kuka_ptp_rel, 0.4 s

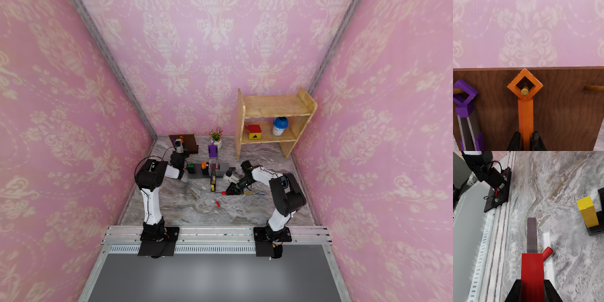R joints 22 97 53 -43 -62 -48, 202 -64 107, -32 82 -47, 82 -1 -58, 20. L joints -9 124 54 74 -14 1, 544 262 145, 100 8 5, 8 -100 1, 11. Camera -111 -54 898, 62 0 -79, 0 -100 0

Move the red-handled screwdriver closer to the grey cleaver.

R: PTP_REL {A1 11.08, A2 -5.39, A3 -7.72, A4 20.64, A5 8.45, A6 15.12}
R: GRIP(7.0)
L: PTP_REL {A1 0.33, A2 2.67, A3 1.26, A4 2.34, A5 0.66, A6 -0.10}
L: GRIP(0.0)
